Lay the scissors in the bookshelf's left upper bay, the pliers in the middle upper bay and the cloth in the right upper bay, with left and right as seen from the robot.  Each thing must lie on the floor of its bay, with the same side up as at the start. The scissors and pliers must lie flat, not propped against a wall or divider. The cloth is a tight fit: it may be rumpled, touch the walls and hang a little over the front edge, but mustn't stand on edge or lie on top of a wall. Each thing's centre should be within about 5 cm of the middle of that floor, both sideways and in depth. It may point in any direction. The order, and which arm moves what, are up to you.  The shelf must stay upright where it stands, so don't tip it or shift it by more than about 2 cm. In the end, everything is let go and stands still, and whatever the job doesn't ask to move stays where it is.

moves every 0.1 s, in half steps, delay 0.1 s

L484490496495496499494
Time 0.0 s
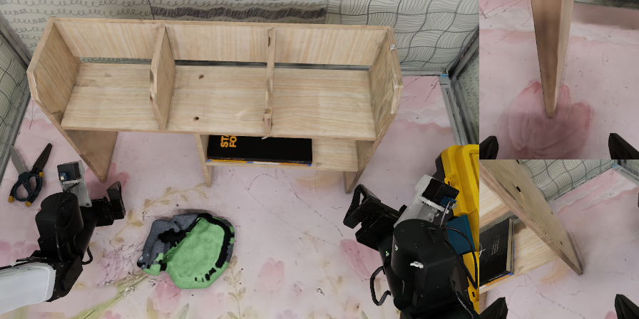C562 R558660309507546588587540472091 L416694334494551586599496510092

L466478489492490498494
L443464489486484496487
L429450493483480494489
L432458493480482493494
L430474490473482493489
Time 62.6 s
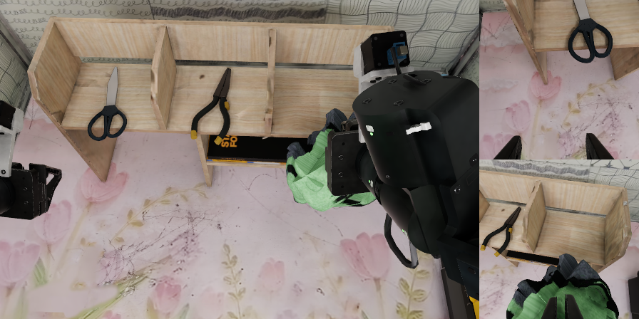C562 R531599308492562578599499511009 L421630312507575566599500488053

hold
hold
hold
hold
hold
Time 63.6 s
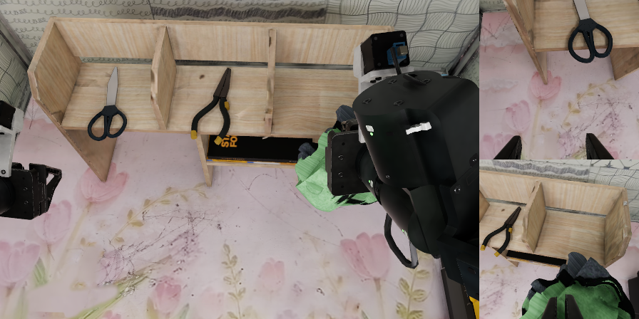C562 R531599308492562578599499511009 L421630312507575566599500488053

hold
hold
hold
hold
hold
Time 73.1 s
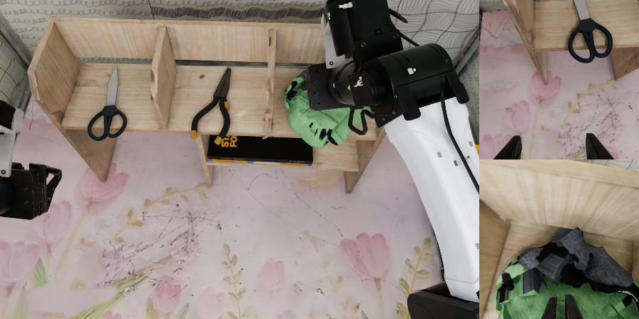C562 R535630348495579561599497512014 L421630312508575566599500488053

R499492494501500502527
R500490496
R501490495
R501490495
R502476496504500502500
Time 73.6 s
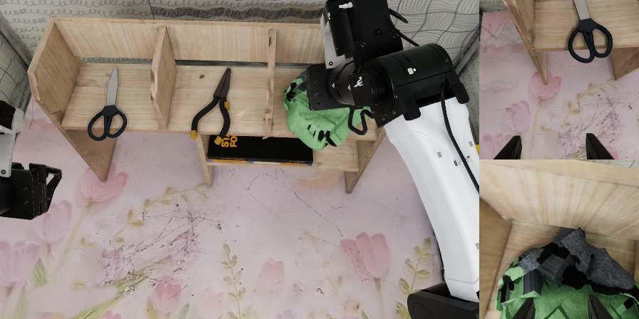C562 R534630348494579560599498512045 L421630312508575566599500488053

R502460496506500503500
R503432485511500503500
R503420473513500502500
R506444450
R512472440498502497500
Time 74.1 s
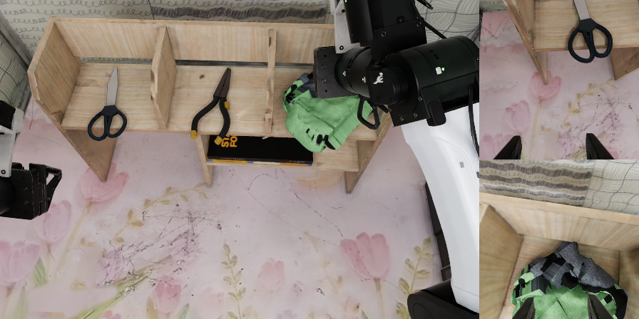C562 R534617347491572568599501512045 L421630312508575566599500488053

R511490431495502496500
R509492444
R508492454
R508494465
R507504468497502495500
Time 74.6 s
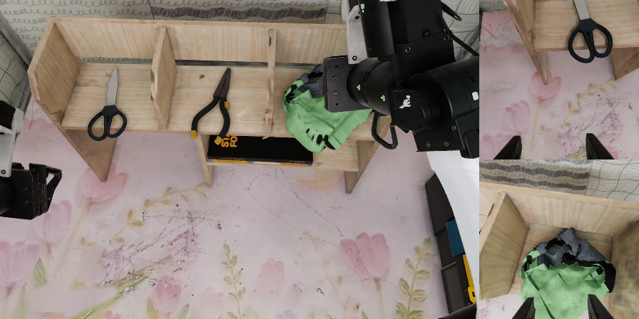C562 R535613338491572569599501512045 L421630312508575566599500488053

R507504468497502495500
R508500470
R507496473
R507496473
R507500473
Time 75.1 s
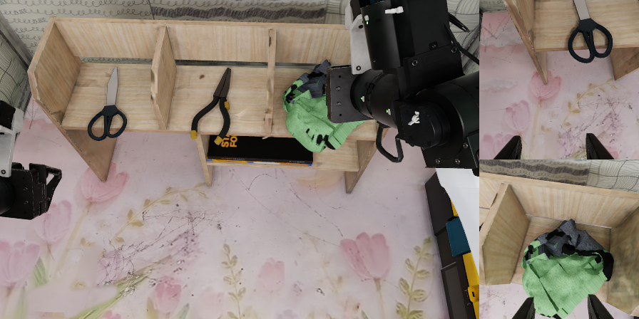C562 R536612333491572569599501512045 L421630312508575566599500488053

R506502478
R506506483
R506508487
R506510490497502495500
R506508490
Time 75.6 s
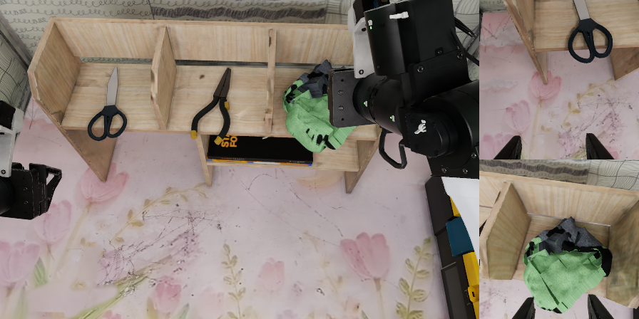C562 R536611332491571569599501512045 L421630312508575566599500488053

R506504490
R504500491
R504500491
R504500491
R504500491
R505502493
R505502493
R505502493
R503500494
R505500493
R503500494
R503502494
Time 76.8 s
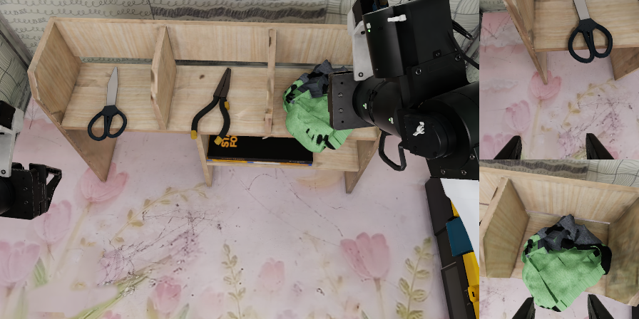C562 R536612331492572569599500512045 L421630312508575566599500488053

R503502494
R503502494
R501500495
R501500495
R501500495
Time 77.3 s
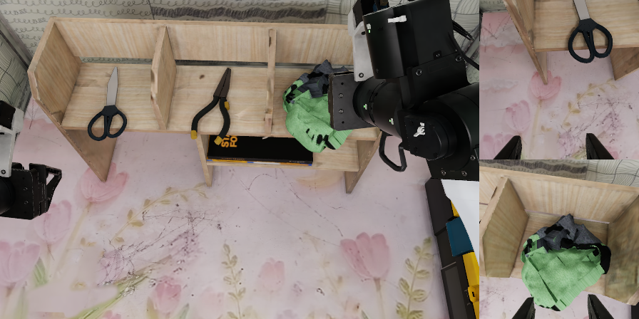C562 R536612331492572569599500512045 L421630312508575566599500488053

R501500495
R501500495
R501502495
R502500496
R503500498
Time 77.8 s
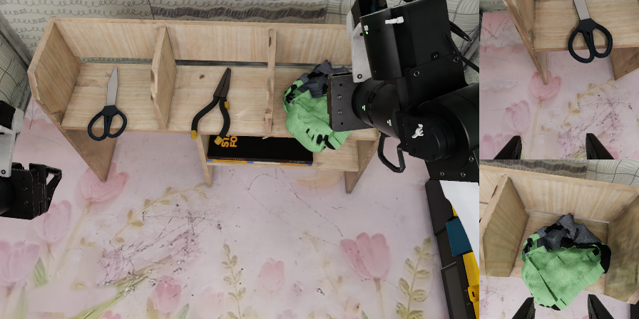C562 R536612331493572569599499512045 L421630312508575566599500488053

hold
hold
hold
hold
hold
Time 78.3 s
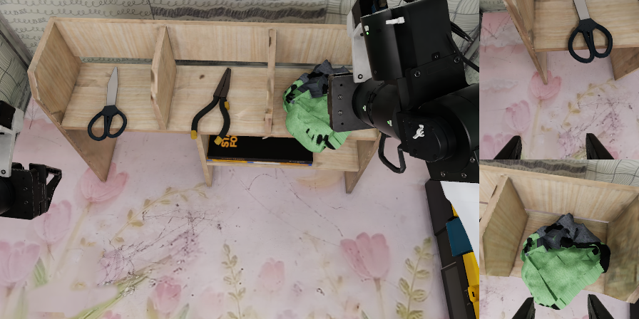C562 R536612330493572569599499512045 L421630312508575566599500488053

done
